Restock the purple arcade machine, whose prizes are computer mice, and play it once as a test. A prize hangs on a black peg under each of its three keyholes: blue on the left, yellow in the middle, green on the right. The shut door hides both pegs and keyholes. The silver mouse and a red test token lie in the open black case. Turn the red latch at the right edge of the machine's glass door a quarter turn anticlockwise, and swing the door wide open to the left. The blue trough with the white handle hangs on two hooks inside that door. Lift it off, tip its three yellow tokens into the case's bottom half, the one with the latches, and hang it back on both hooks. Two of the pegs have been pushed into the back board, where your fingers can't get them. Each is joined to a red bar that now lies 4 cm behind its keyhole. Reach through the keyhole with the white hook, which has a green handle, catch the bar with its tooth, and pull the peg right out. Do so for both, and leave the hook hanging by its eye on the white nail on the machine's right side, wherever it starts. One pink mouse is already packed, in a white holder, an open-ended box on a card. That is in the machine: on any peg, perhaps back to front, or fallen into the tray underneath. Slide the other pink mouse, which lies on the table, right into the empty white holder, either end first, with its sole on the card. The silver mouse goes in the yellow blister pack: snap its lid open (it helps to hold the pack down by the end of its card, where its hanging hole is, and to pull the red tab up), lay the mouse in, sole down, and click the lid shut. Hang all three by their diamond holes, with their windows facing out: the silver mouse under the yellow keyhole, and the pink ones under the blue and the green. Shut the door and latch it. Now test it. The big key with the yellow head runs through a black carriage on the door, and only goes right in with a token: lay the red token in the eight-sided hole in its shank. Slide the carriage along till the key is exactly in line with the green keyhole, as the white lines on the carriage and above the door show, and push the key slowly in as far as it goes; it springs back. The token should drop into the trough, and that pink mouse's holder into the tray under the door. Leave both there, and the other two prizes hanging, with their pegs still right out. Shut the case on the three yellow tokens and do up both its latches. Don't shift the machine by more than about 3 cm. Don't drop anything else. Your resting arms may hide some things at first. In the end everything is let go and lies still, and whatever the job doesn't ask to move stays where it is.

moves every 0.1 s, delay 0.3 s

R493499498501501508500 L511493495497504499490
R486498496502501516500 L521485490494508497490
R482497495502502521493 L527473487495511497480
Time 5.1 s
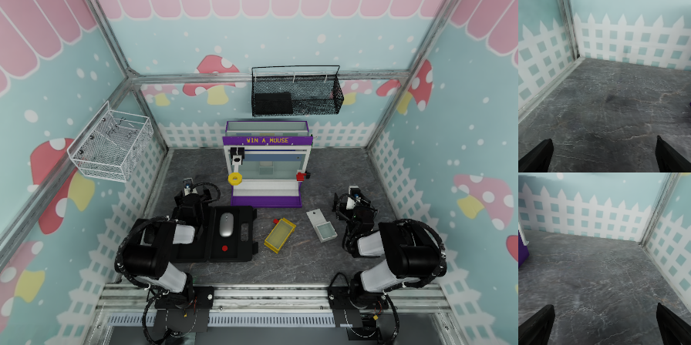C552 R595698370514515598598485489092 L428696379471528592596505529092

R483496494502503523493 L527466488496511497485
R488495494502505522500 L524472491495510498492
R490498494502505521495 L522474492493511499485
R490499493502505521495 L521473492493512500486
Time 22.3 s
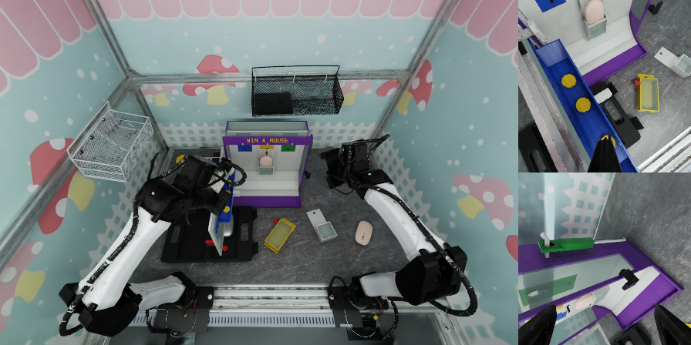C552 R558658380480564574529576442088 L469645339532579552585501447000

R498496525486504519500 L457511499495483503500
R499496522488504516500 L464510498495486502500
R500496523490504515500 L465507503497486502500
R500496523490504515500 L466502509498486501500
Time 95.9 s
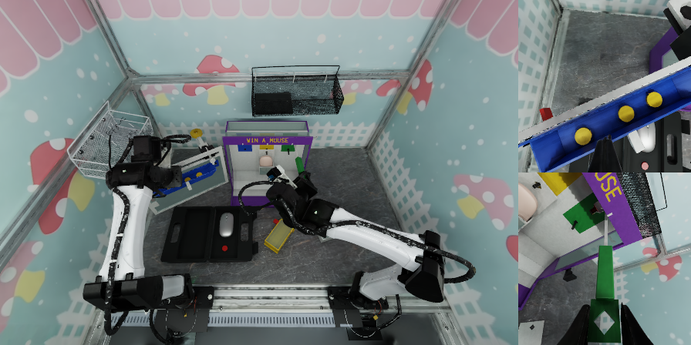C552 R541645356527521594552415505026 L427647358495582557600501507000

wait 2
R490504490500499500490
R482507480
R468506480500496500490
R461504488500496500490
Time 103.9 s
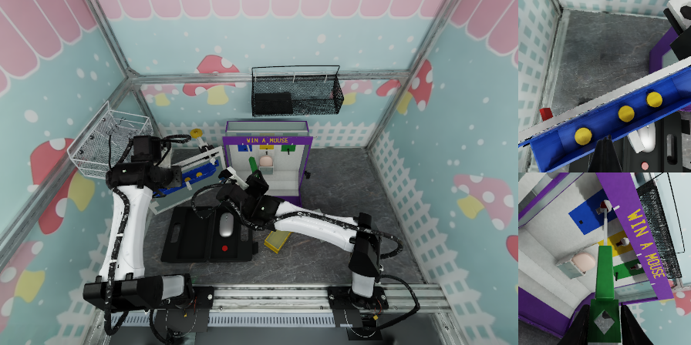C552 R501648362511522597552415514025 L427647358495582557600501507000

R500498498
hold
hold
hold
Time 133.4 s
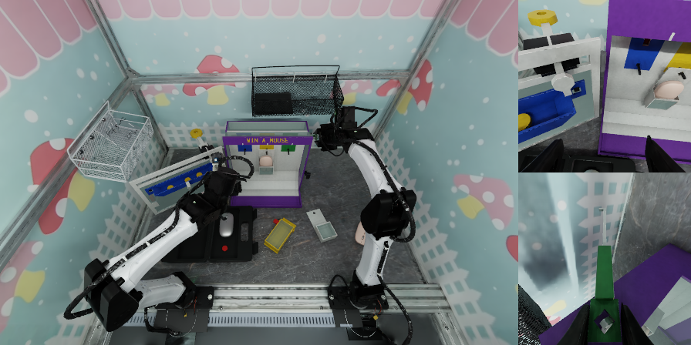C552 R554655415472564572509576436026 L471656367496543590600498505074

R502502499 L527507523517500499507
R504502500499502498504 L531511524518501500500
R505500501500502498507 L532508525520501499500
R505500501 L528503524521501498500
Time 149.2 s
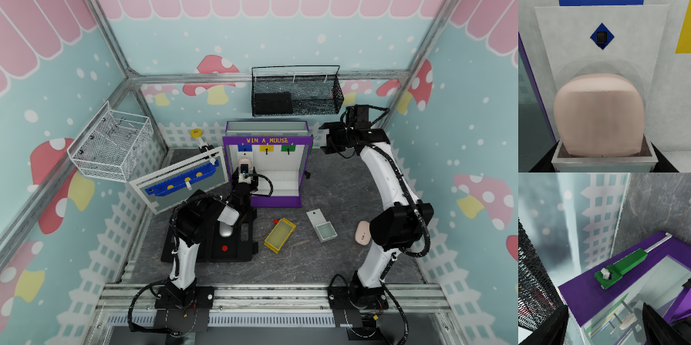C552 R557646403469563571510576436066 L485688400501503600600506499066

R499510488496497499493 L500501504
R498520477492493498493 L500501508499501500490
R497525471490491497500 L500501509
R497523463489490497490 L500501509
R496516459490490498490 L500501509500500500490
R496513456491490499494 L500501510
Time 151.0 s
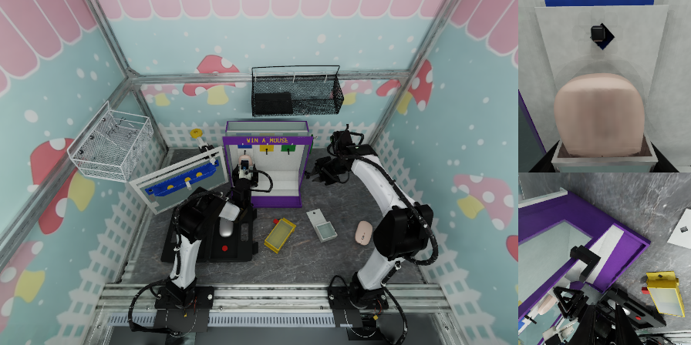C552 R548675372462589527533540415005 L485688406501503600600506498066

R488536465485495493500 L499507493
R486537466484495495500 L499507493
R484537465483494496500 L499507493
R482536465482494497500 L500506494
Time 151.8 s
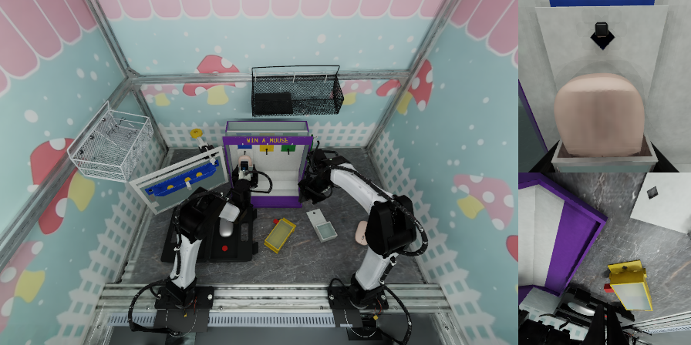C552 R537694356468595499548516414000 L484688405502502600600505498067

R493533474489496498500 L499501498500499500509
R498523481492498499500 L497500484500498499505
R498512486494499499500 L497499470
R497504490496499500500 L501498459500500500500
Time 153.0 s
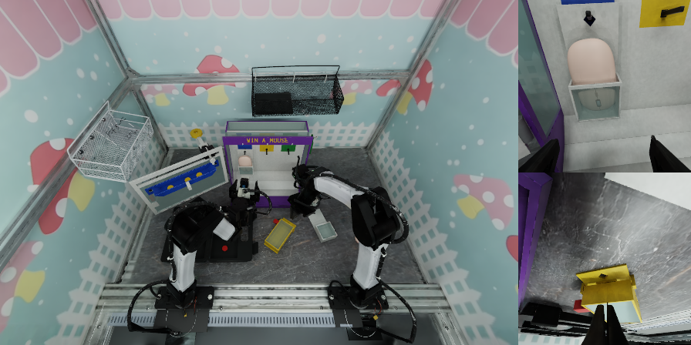C552 R532707346471594482554501416000 L486691383514506599598510486080

L514511479492526515494
L515512479492527515500
L516514478491527515494
L514515479490528515500
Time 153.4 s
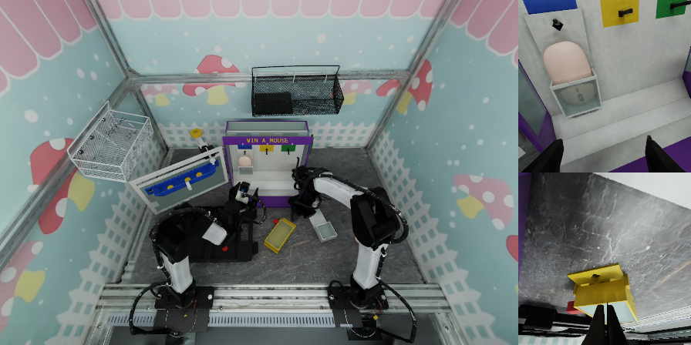C552 R532707345471594480555499416000 L488691378534513593591519464072

L514513480490527514494
L514510482490527513500
L515507483490527512494
L515502485490526511500
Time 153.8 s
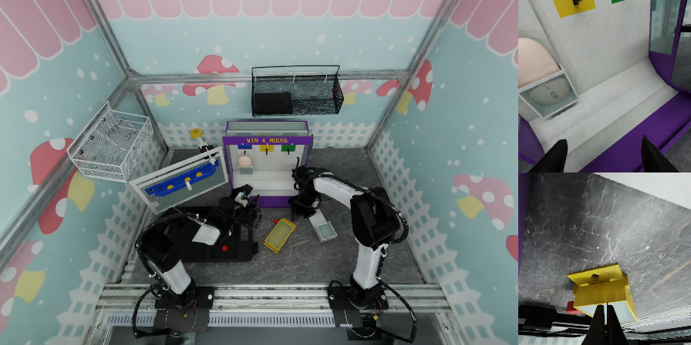C552 R532707345471594480555499416000 L490694373552525581577526442065

L514500484490526510494
L514501482490526510500
L514506480489526510494
L514509479488525510500
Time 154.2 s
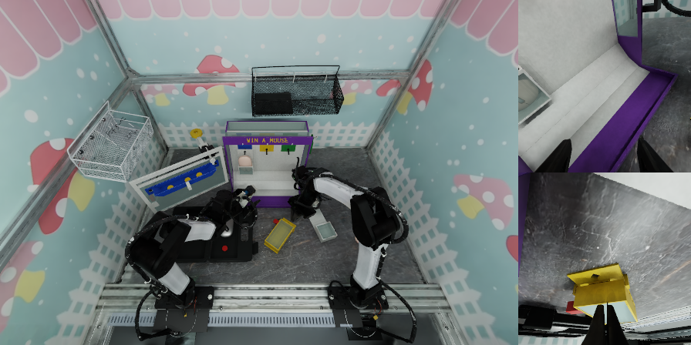C552 R532707345471594480555499416000 L493696370566538565559527424058

L516509476488526510494
L517509474489526510500
L517511471489527510495
L517511467489527510500
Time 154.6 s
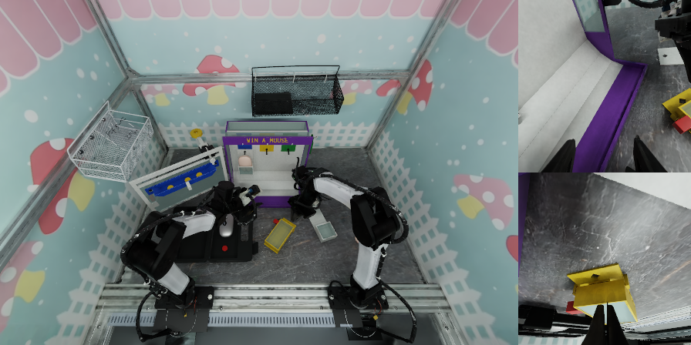C552 R532707345471594480555499416000 L498696367575548546538525411051

L516511467489527510500
L515510467490527510500
L512510467490527509500
L509509467490527509500
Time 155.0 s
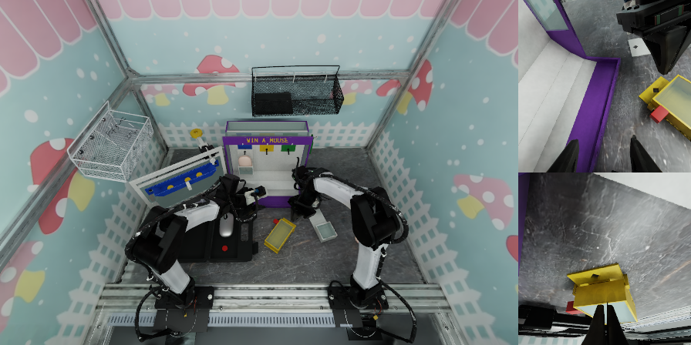C552 R532707345471594480555499416000 L502697364577557528519522404046

L507509468490527509500
L505507468490528509500
L502506470489528509500
L499505470488528508500
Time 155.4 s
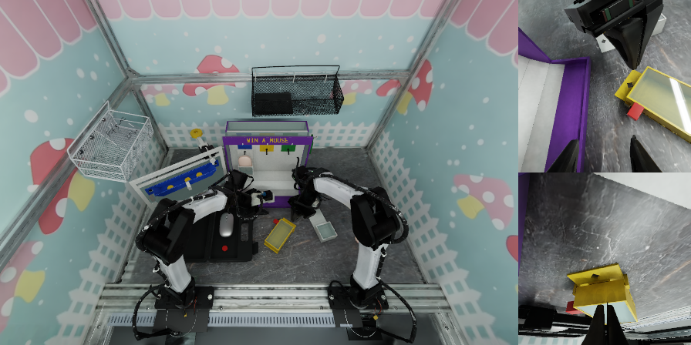C552 R532707345471594480555499416000 L507700359574567505491517402046

L494503473487527508500
L490501474486527507500
L487499481486525506500
L486498485487522505500
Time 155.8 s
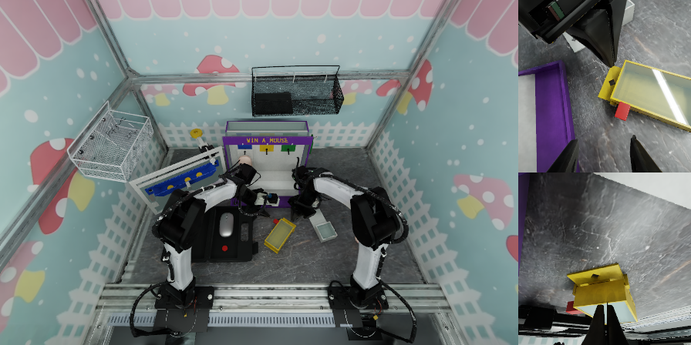C552 R532707345471594480555499416000 L509703357568572487469513406046

L485497486488517504500
L488497485489511503500
L493497483491507502500
L498498484492505502500
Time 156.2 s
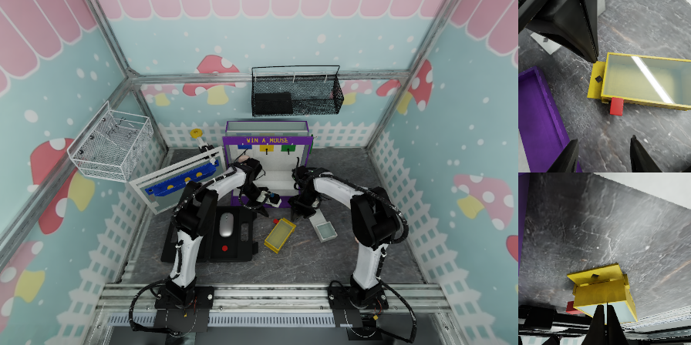C552 R532707345471594480555499416000 L509705359557576469446506416046

L501498486493504501500
L503499488494503501500
L504500488494503501500
L503499488494503501500
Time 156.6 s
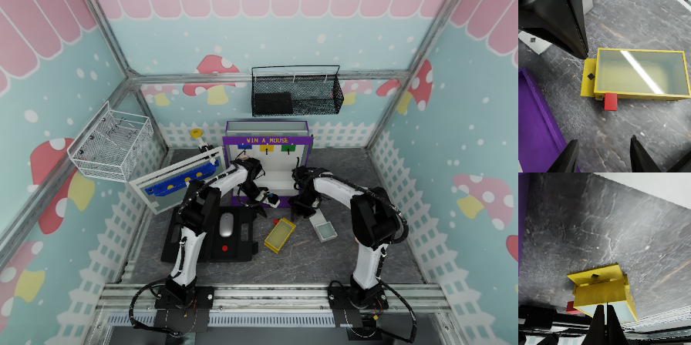C552 R532707345471594480555499416000 L508706359555576465442505419046

L502498490495502501500
L499496491495502501500
L498495491495501501500
L498495491495501501500
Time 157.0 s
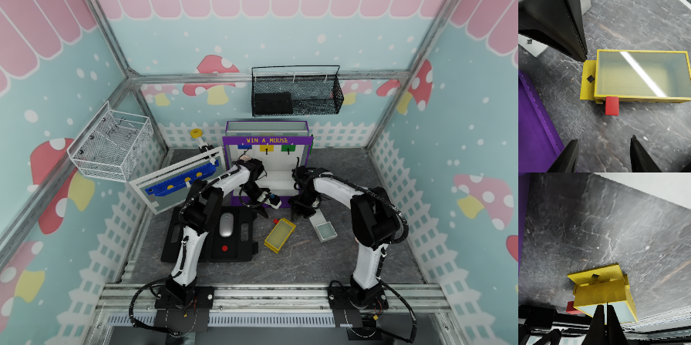C552 R532707345471594480555499416000 L510707358554576463440504420046

L498496490494501501500
L498496490494501501500
L498497491495501501500
L498498492495500501500
L499498494497500500500
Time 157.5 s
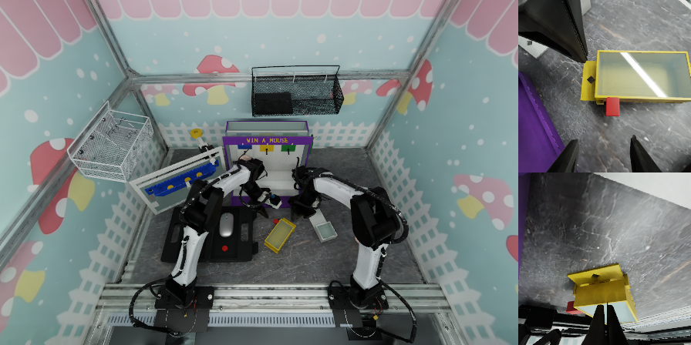C552 R532707345471594480555499416000 L510706358554576463440504420046

L500498497
L501498498
hold
hold
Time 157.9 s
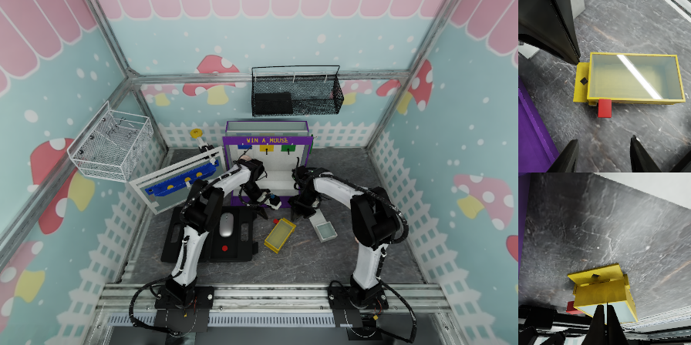C552 R532707345471594480555499416000 L509706356553575460439500421046

hold
hold
R498508502501500501500 L507510497
R496514504503501501500 L512517495501499500500
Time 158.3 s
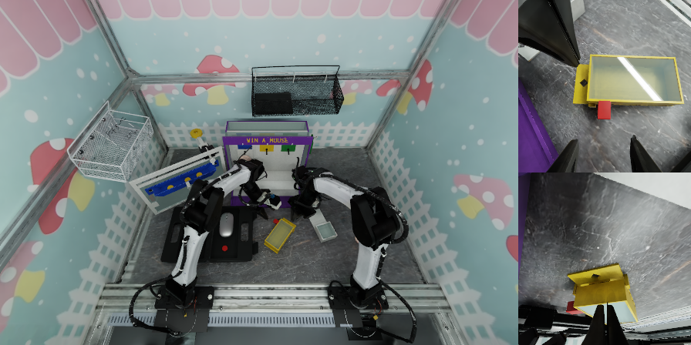C552 R532707345471594480555499416000 L509706356553575460439500421046

R496517504503501502500 L515520495
R496518503 L515519497
R496517502 L512515500503498500500
R496517500 L509514499
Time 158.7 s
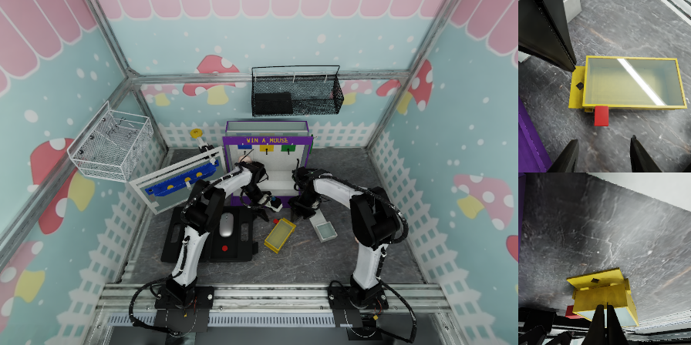C552 R532710345471594482554500416000 L511710353552574458438499421046

R497515500500500500500 L508511499501499500500
R497514499 L507508499
R497513499 L507507499501501500500
R498515496497499499500 L504507499
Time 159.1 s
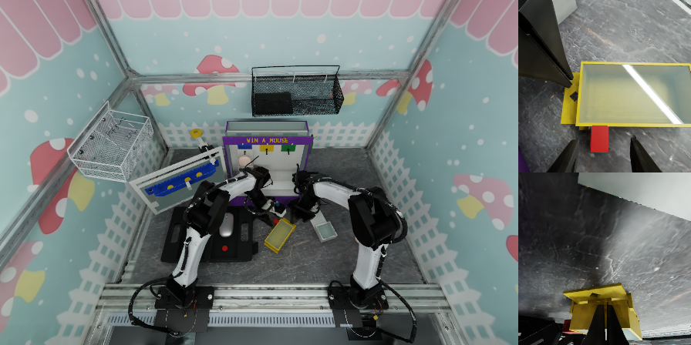C552 R532714345470594484553502415000 L514713351552575459438500422046

R499516495496499499500 L502506501
R499516495496499498500 L501505502
R499516495496499498500 L501505503
R499514495496499498500 L501505503
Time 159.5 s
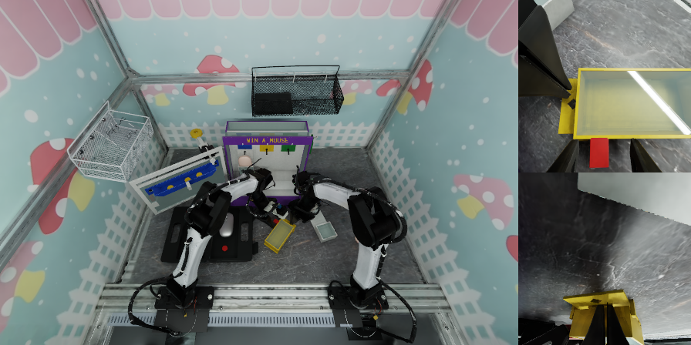C552 R532715346469594485553504415000 L516714350552575459437501423046

R499513495497499499500 L501505503
R499512495497499499500 L501504503
R499512495497499499500 L500502503
R498509496497499499500 L500501502
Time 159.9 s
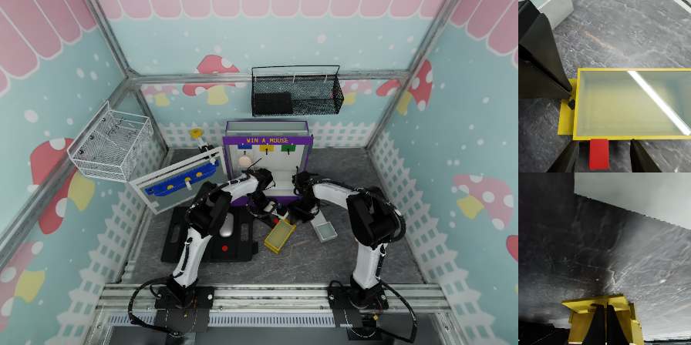C552 R532716345469594484553503415000 L516714350552575458437501423046

R498507497
R498507497
R498507497
R498507497
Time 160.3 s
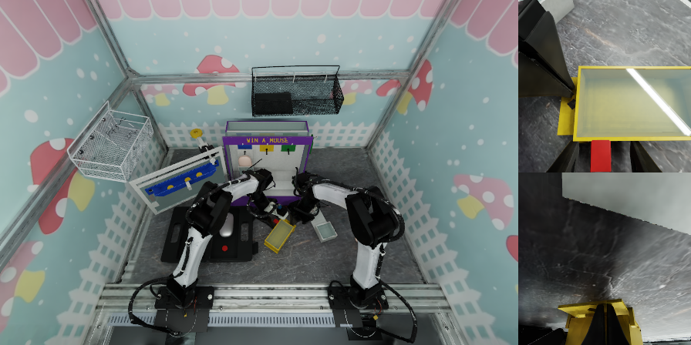C552 R532717345470594484553502415000 L516715350552575459437501422046

R498507497 L499500500500500501461
R498507497 L499500500500500501461
R498507497 L500500500500500501481
R499507498 L499500500500500501492
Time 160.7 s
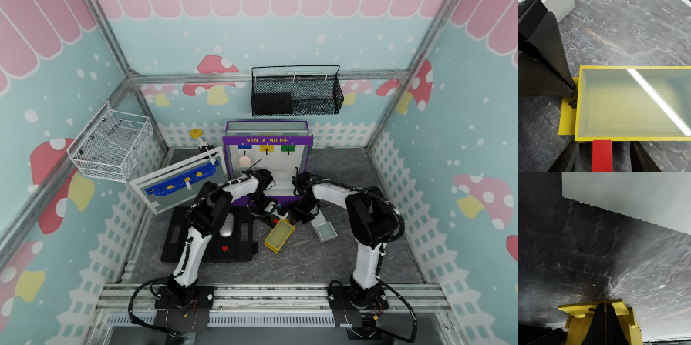C552 R532717345470594484553502415000 L516715350552575459437501422027

R500507498 L499500500500500501492
R500507498 L499500500500500501492
R500507498 L500492502507500496490
R500507498 L501484503514499491490
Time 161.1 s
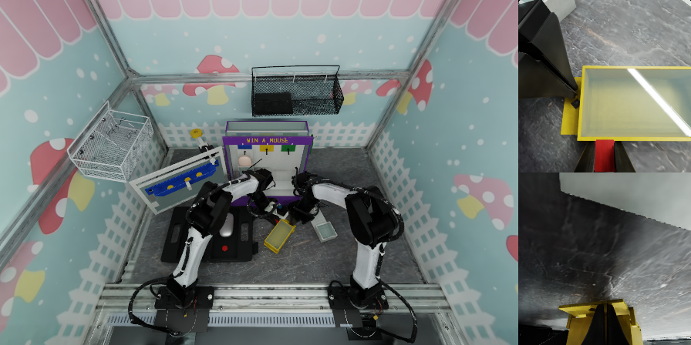C552 R532717345470594483553502415000 L516715350552575459437501422016

R500507498 L501477503520500486490
R501507498 L503470505524501483490
R502507500 L505467507526502481490
R502507500 L505466506527503480490
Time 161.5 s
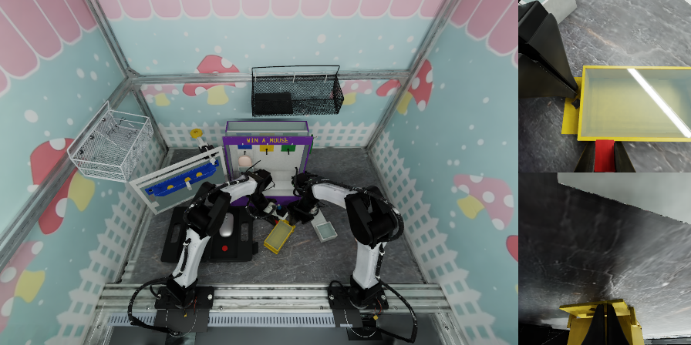C552 R531717344468593482553502415000 L515714349556575464440507421016

R502507500 L503464505529503479490
R502507500 L503463504530503478490
R502507500 L502462503531504477490
R502507499 L501462503531504477490
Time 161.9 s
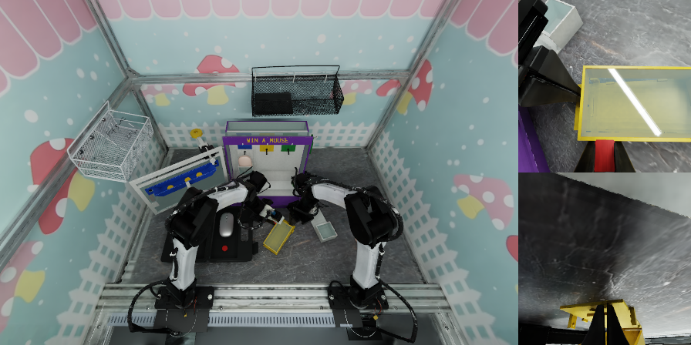C552 R531717344468593482553501415000 L514708348566572478442530424016

R502507500 L500462501531504477490
R502507500 L499462500532504477490
R502507500 L498463498532504477490
R502507500 L497463497532504478490
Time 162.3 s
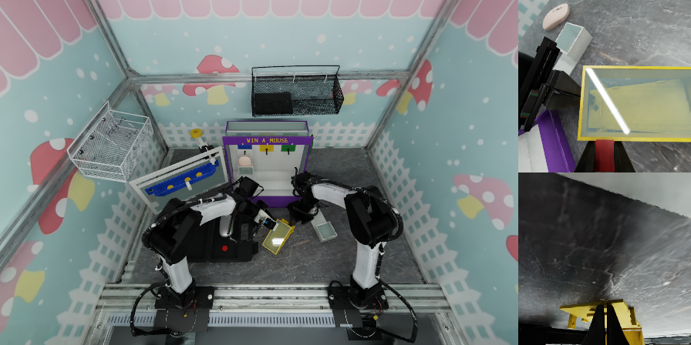C552 R531717344468593482553501415000 L512702345577564493449555434016

R502507499 L496463495532504478490
R502507500 L495463494532504477490
R502507500 L495463492533503477490
R502507500 L494463491533503477490
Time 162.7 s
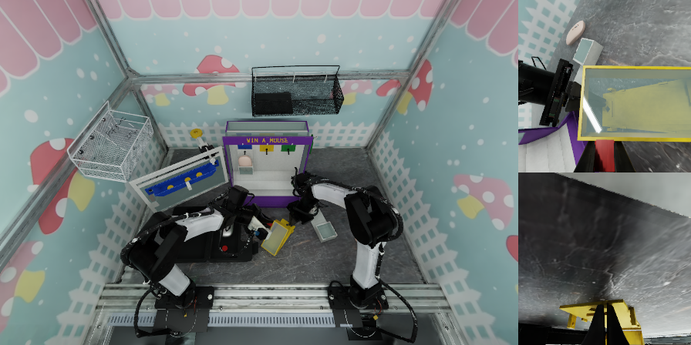C552 R531717344468593482553501415000 L509698341585553503457572446016

R502507500 L494466490533503477490
R502507500 L493467489533503477490
R502507500 L493480486528503481490
R502507500 L493490486522502486490
